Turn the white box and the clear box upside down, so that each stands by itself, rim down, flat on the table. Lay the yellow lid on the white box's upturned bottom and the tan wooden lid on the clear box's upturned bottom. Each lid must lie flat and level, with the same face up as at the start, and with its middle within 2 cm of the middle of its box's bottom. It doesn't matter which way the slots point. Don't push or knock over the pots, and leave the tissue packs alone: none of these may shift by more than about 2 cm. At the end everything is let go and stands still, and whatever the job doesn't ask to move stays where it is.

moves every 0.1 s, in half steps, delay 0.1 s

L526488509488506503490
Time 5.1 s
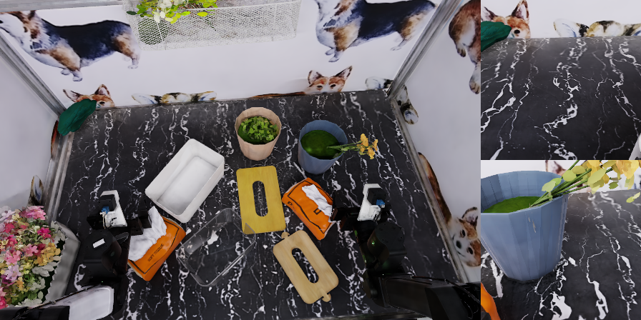C563 R570690324496525597600503504093 L418690320488527596599506511093

L553476516476512505490
L557470521476514507495
L561474519468514509490
L558502511453512512490
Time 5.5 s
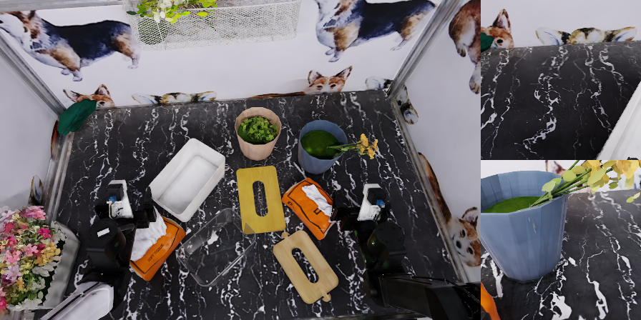C563 R570690324496525597600503504093 L427682324495531595600508502079

L548512504453510512494
L554500504455512512490
L556498503453512514490
L550496502459510512494
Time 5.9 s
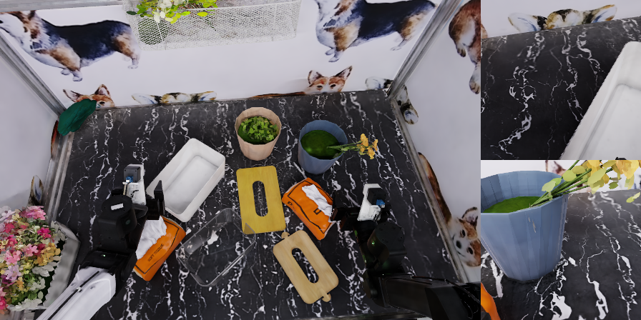C563 R570690324496526597600503504093 L436680327500546589599511494067

L556496505457512514490
L554508500451512516490
L546508500455512514495
L550500498457514514495
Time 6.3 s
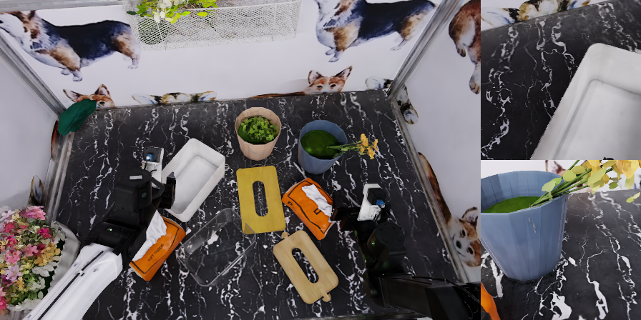C563 R570690324496526597600503504093 L447675331505560580598514484055

L546502494457512514495
L550500496459514512500
L535506488468510509500
L525510483470508509500
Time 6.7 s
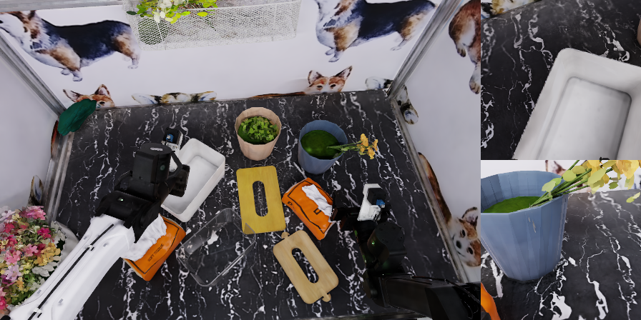C563 R570690324496526597600503504093 L455671334507571570596515476051

L521508485474508509500
L526502493476508507500
L524500493480508505500
L520502491482506505500
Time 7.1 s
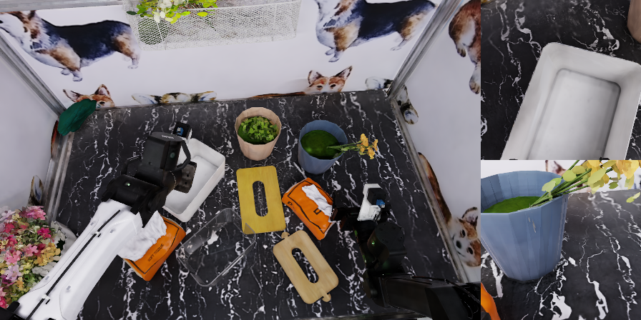C563 R570690324496526597600503504093 L459670334506578562594515471051

L516502491482506505500
L518502493484506505500
L518500495484506503500
L516502493486506503500
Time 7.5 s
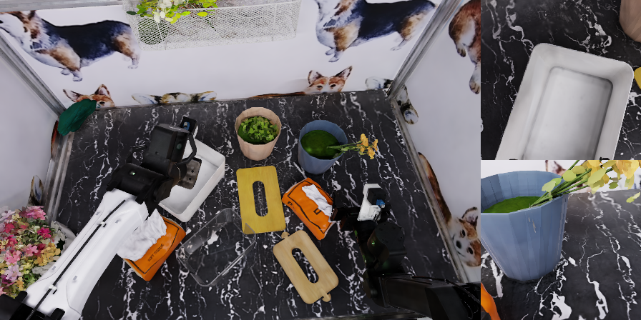C563 R570690324496526597600503504093 L461669335506581558594515469051

L512504491488506503500
L506506490490504504500
L504506490492504504500
L504504494494502502500
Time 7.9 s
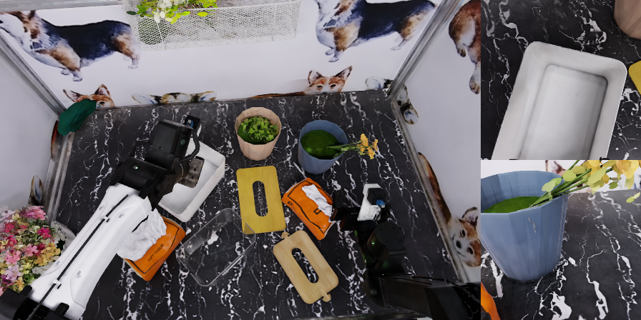C563 R570690324496526597600503504093 L463669335507583555593515467051

L504504494
L504502496
L504502496
hold
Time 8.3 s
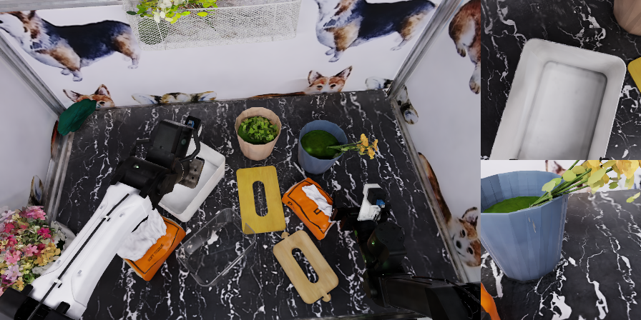C563 R570690324496526597600503504093 L463669334506584554593515466051

hold
hold
hold
hold
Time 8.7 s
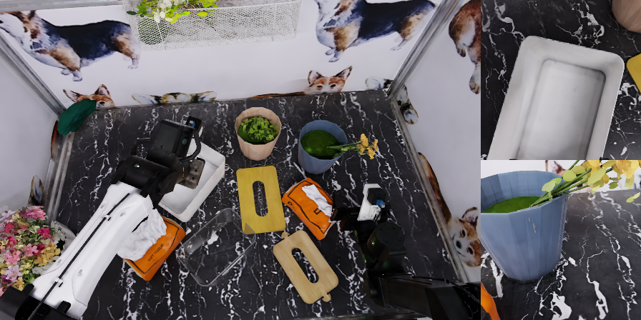C563 R570690324496526597600503504093 L463670334507585553593514466051

hold
L512514501490508504500
L524528499478514507500
L532542495466520508500
L533554483459522510500
L527558473455522512500
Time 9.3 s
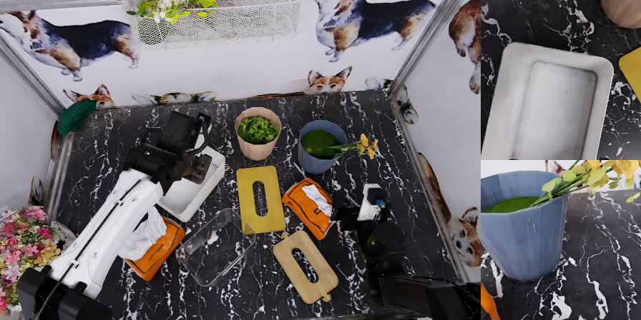C563 R570690324496526597600503504093 L468673336508589545590513459051

L525556469453522512500
L523554469457522512500
L517556469459520510500
L507562468468514509500
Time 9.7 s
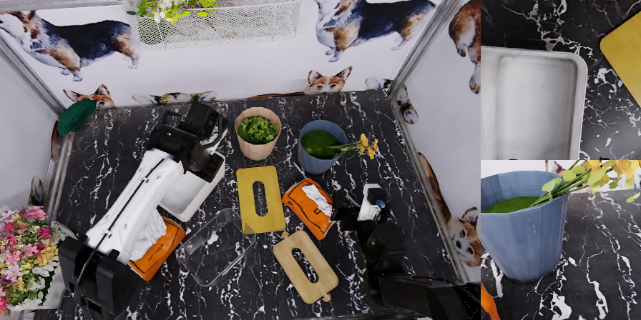C563 R570690324496526597600503504093 L473680336507596527584509447051

L501562476476508507500
L497560484484504505500
L498556490490502504500
L498556492492502502500
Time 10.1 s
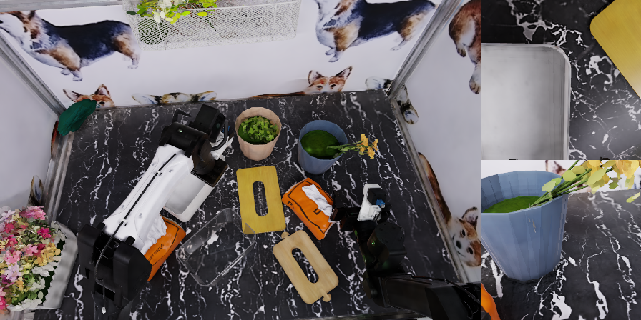C563 R570690324496526597600503504093 L474688335506598518582506442051

L500544494
L500538498
L500534500
L500536498
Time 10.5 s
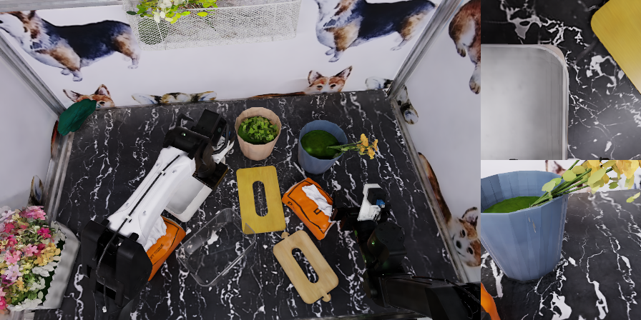C563 R570690324496526597600503504093 L475692335506598517581505442051

L498538496
L496540494
L496540494
L498534494
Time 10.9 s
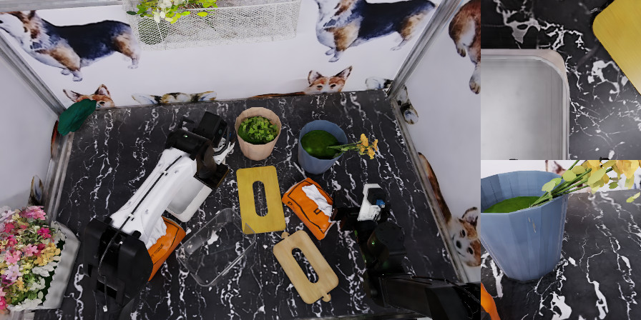C563 R570690324496526597600503504093 L475695335506598517581505442051

L496528494496500502487
L496522492496500502487
L494520492496500502493
L494518492
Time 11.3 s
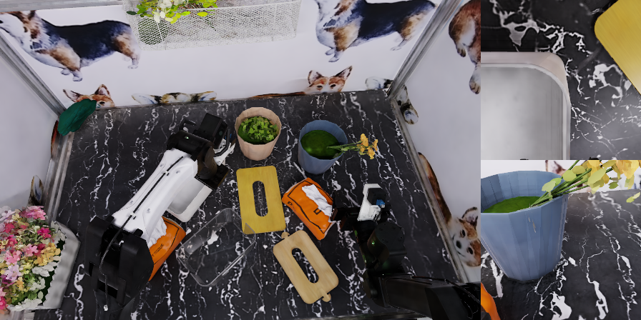C563 R570690324496526597600503504093 L475697336506598517581505442038

L494518490
L494514492
L498506496498498500462
L500500500498498500462
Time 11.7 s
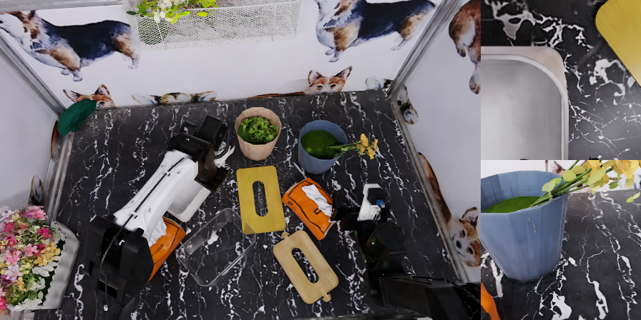C563 R570690324496526597600503504093 L475699335505599515581505442027

L500500500498498500484
L498500500500500500495
L498500500500500500495
L498500500500500502494
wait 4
L500486502
L500472502
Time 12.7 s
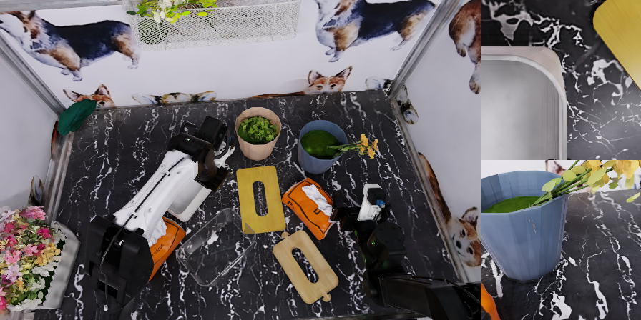C563 R570690324496526597600503504093 L475699334506599515581504441006

L485456517512490503494
L471440531526480503494
L458428544538472506494
L450412552548468508494
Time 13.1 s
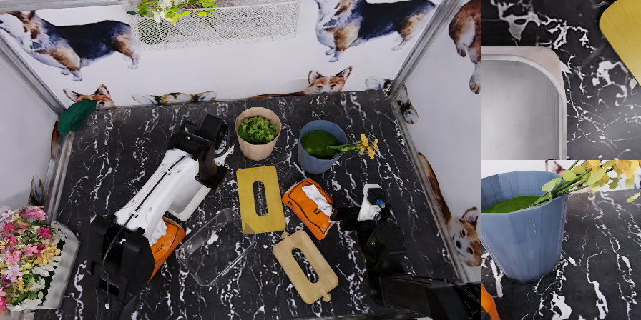C563 R570690324496526597600503504093 L474698335503599516583507444006

L443394563556464507494
L439386569560462507494
L435392567562460507494
L431400561560460507495
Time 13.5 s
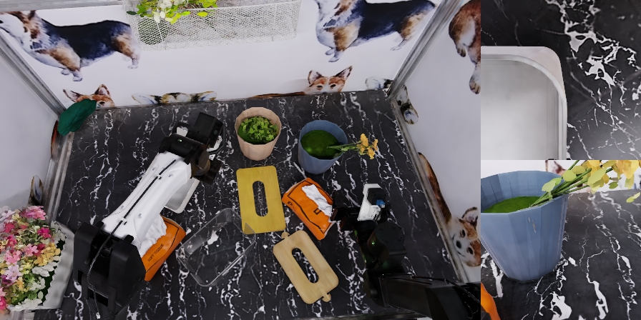C563 R570690324496526597600503504093 L468691341495594533589520458006

L428406553560460507495
L426404551562460507495
L426400549566460507494
L424394551568460507494
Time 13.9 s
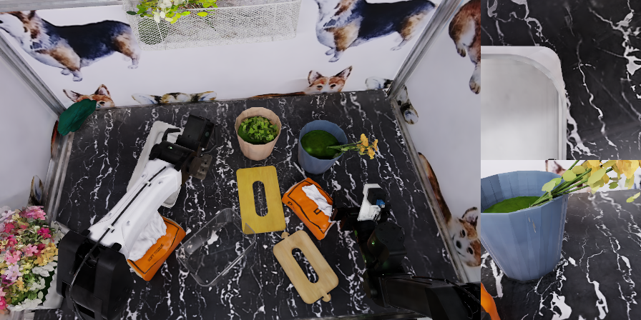C563 R570690324496526597600503504093 L459688346483586548592531477006

L424390551568460507494
L424388551570460507494
L422386547570458507494
L422386543570458507494
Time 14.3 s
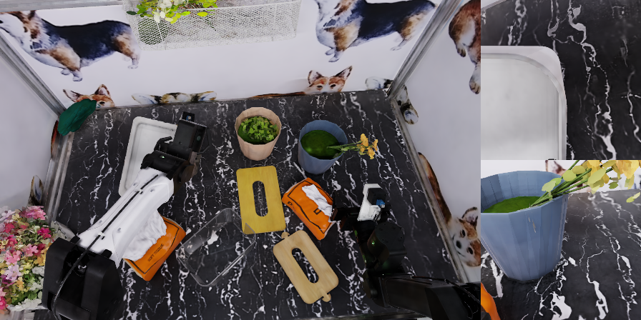C563 R570690324496526597600503504093 L449683351469571563592539500006

L420384540570458507494
L418382536570458507494
L416382532572458507495
L415382528572458507495
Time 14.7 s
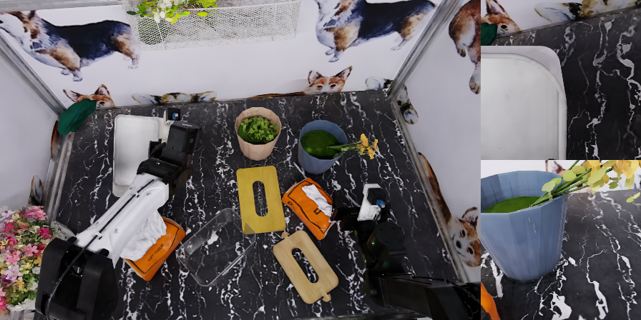C563 R570690324496526597600503504093 L441679355457557570589542520006

L413390524572458507495
L409396520572458507495
L407410516570458509495
L407424514568458509494
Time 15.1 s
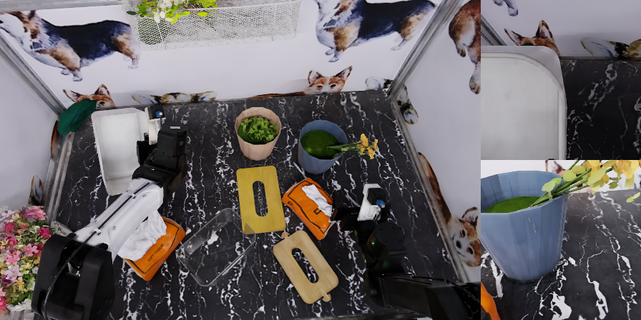C563 R570690324496526597600503504093 L430673359443538573582538543006

L407438512566458509495
L409452510564460509495
L410458506562460511495
L412452502562460509495
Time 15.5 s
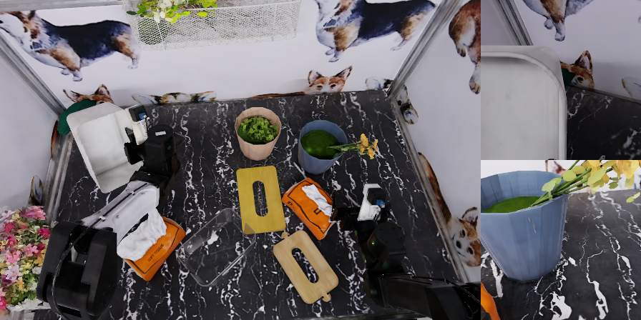C563 R570690324496526597600503504093 L416672363428515568569528567006

L414448498562462509495
L418444496562464507495
L432450497558470507495
L444458493554476504495
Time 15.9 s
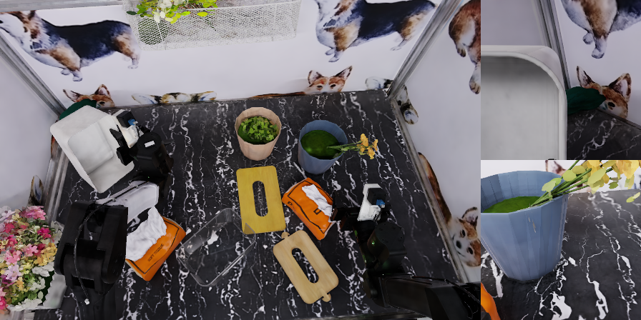C563 R570690324496526597600503504093 L405675365418501558557520580006

L466458490542484502495
L480466489532490501495
L488470491524494501495
L490478494520498501495
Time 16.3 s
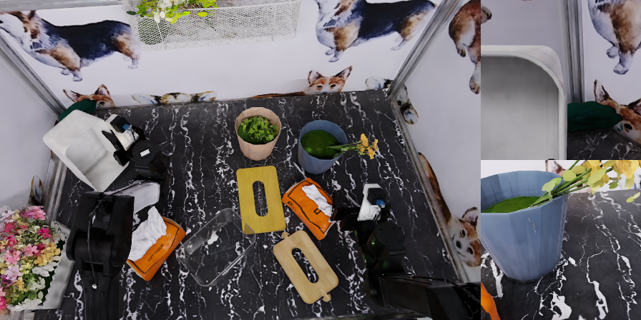C563 R570690324496526597600503504093 L400676364414492550549510587006

L492486496516498501495
L492488496514500501495
L492488498512500501495
L494486498512500501495
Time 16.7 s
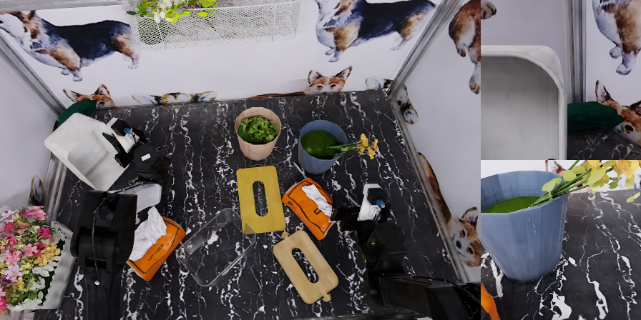C563 R570690324496526597600503504093 L400679364413491549548507587006

L494488498512500501495
L494488498512500501495
L494486500510500500495
L494486500508500500495
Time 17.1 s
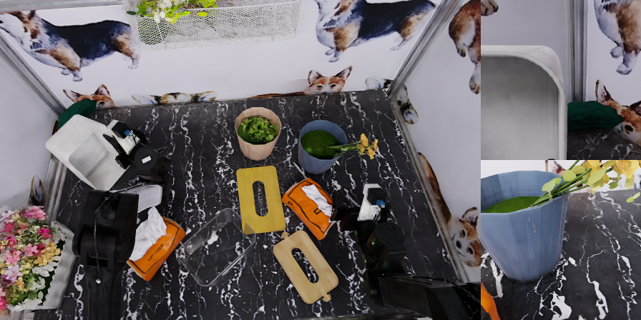C563 R570690324496526597600503504093 L400679363413490548548505588006

L494486502506500500495
L494486502506500500495
L494486502506500500495
L494486502506500500495
L494486500506500500495
L496488500
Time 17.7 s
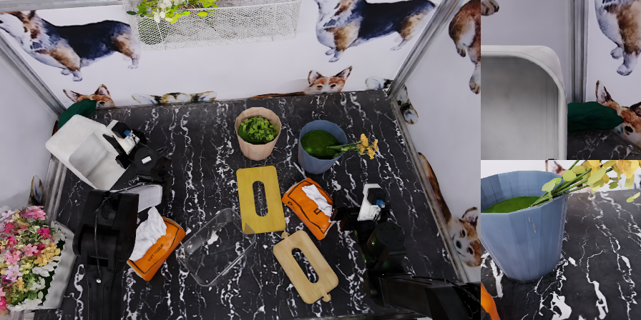C563 R570690324496526597600503504093 L400679363413490548548505588006

L496488500
L500490502
L500492502
L502494502
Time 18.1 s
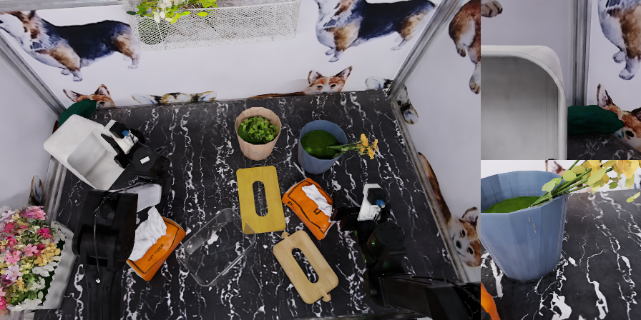C563 R570690324496526597600503504093 L399678363413489547547503588006

hold
hold
L502498500493502488514
L504500500485502473514
L504496496480502461511
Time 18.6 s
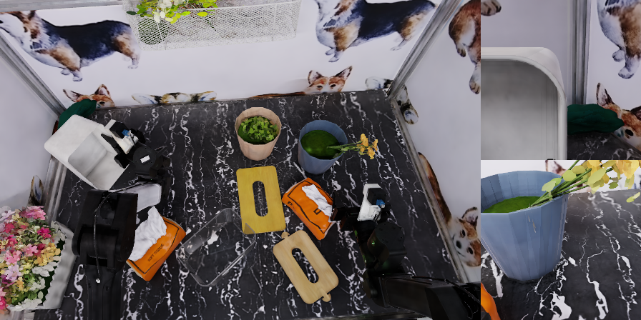C563 R570690324496526597600503504093 L399679364413491548548503588013

L506490490476500455500
L507508484472498451500
L507530482466498450500
L507542476460496448500
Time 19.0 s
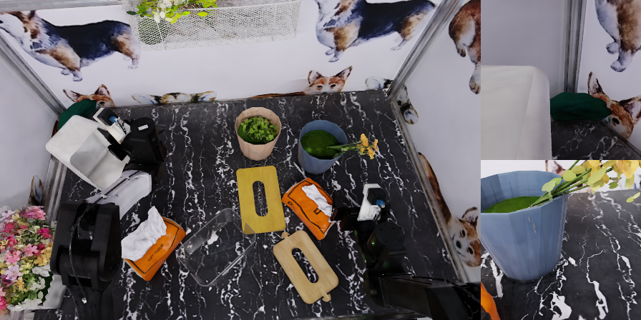C563 R570690324496526597600503504093 L400674366414511550550499586018

L503538468458496446500
L502526460458494446500
L502524454458494446500
L504532448458492450500
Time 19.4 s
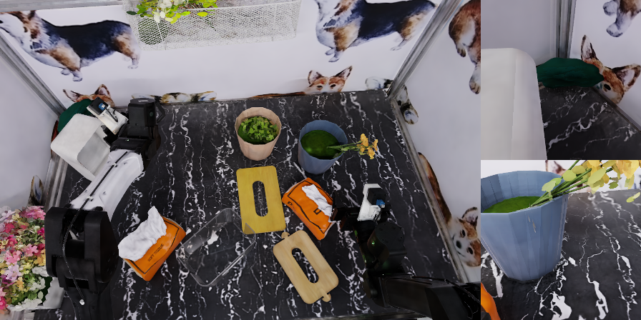C563 R570690324496526597600503504093 L401674368422538550552496585018

L504544448456494454500
L502554450456494462500
L502552450457494468500
L500538452465492480500
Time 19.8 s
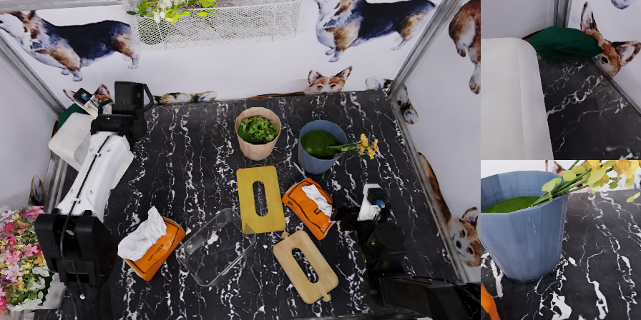C563 R570690324496526597600503504093 L403673367435562544552494585018

L498520456472492489500
L496518460478492497500
L494520466482492501500
L491522472484492503500
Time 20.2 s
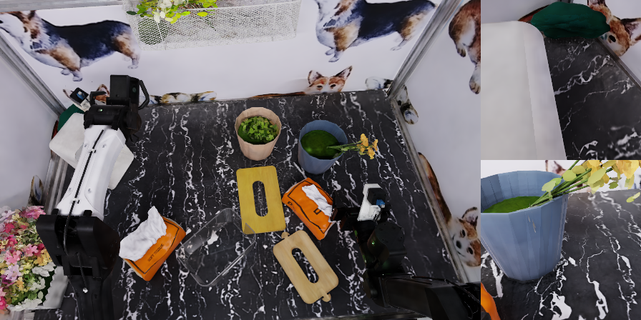C563 R570690324496526597600503504093 L404673365440569540552495585018

L489522475488492505500
L489520477490492506500
L489518477490492506500
L489518477490494506500
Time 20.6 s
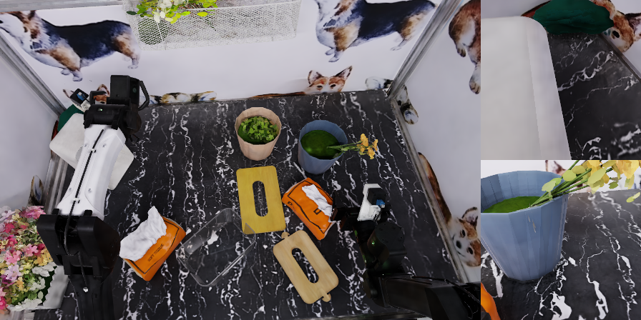C563 R570690324496526597600503504093 L404674364440570539551497586018

L489514481490494506500
L491510488494496506500
L492502494498498504500
L496498498
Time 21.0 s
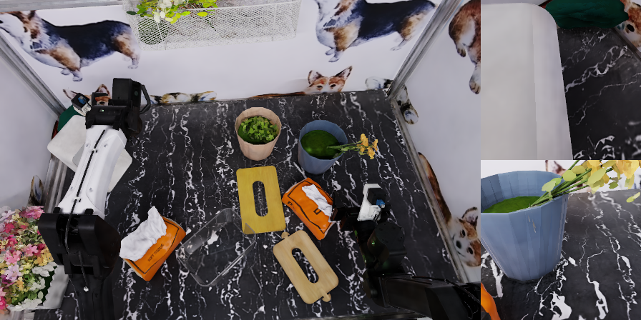C563 R570690324496526597600503504093 L403676362438571534549501587018

L498496500
L500490504
L500488504
L500490504
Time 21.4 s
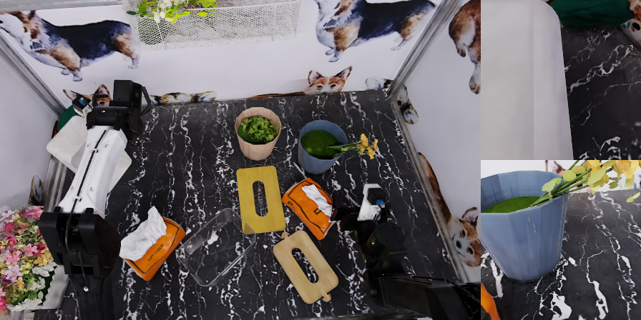C563 R570690324496526597600503504093 L403677361437571533549503587018

L500490504
L500490504
L502490502
L504490502
L504492500
